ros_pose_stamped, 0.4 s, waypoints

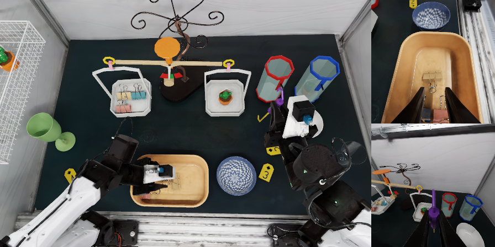R 287 -178 320, 99 15 -9, 15 -99 0, 14. L 156 124 82, 3 -66 -75, -100 -4 0, 35. Camera 9 0 876, 39 7 -92, 2 -100 -7
right_pose: {position: {x: 0.2872, y: -0.1779, z: 0.3196}, orientation: {x: -0.735, y: -0.054, z: -0.674, w: 0.051}}
right_gripper: {position: 0.0143}
left_pose: {position: {x: 0.1559, y: 0.1240, z: 0.0817}, orientation: {x: 0.674, y: -0.649, z: 0.255, w: 0.243}}
left_gripper: {position: 0.0351}

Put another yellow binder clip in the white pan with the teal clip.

right_pose: {position: {x: 0.2873, y: -0.1779, z: 0.3197}, orientation: {x: -0.734, y: -0.054, z: -0.675, w: 0.051}}
right_gripper: {position: 0.0000}
left_pose: {position: {x: 0.1614, y: 0.1134, z: 0.0510}, orientation: {x: 0.700, y: -0.634, z: 0.244, w: 0.219}}
left_gripper: {position: 0.0355}
